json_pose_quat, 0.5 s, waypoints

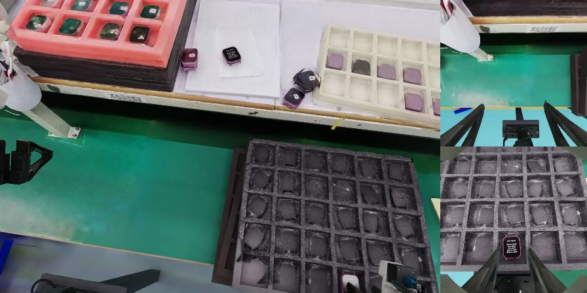R 139 -315 146, 57 -2 -82, -1 -100 1, 43. L 277 347 312, 48 -1 -88, 0 -100 0, 92. Camera 170 -23 699, 40 6 -92, 14 -99 0
{"right": {"position": [0.139, -0.315, 0.146], "rotation": [0.008, 0.954, -0.005, 0.300], "gripper": 0.043}, "left": {"position": [0.277, 0.347, 0.312], "rotation": [0.003, 0.968, -0.001, 0.249], "gripper": 0.092}}

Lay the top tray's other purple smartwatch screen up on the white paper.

{"right": {"position": [0.139, -0.312, 0.135], "rotation": [0.001, 0.953, 0.002, 0.302]}}
